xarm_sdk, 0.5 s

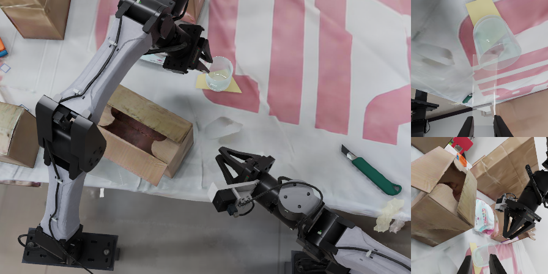R 201 -21 195, 59 79 -18, 57 -25 78, 19. L 416 32 165, 1 -57 -82, 94 -27 20, 22. Camera -5 10 978, 30 1 -96, 8 -100 2
right.set_servo_cartesian([201.3, -21.3, 195.1, 102.9, -36.6, 135.2])
right.set_gripper_position(177)
left.set_servo_cartesian([415.8, 32.3, 165.5, 166.3, 32.4, 66.6])
left.set_gripper_position(203)

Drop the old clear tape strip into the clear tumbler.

right.set_servo_cartesian([201.2, -21.3, 195.1, 102.8, -36.6, 135.3])
right.set_gripper_position(187)
left.set_servo_cartesian([441.5, 5.6, 164.8, 159.5, 38.6, 62.8])
left.set_gripper_position(175)
